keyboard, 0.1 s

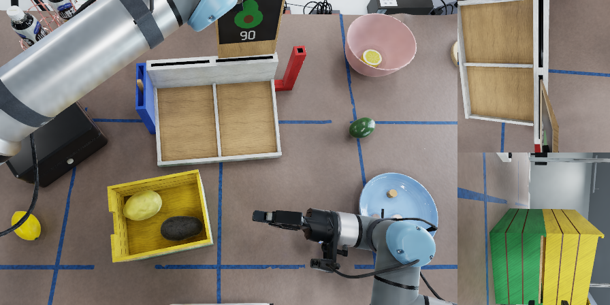R 81 697 83, -99 0 15, 0 -100 0, 29. L 23 457 473, 19 98 3, -8 -2 100, 5. Camera 786, 2 95 33, 100 -2 0

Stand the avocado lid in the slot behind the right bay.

L> a1 f3 x5
